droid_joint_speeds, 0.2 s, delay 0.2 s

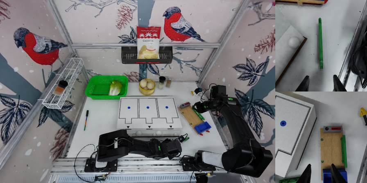R joints -12 74 71 -60 -16 -28, 306 -322 217, 47 18 -86, 35 -94 0, 34. L joints -84 109 63 -3 -13 -16, 92 -161 66, 30 -61 -74, -89 -45 2, 39. Camera -113 78 878, 65 -1 -76, -1 -100 0

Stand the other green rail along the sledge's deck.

[0.00, 0.01, 0.00, 0.03, -0.01, 0.01, 0.63, -0.02, 0.01, -0.02, 0.03, 0.01, 0.01, 0.59]
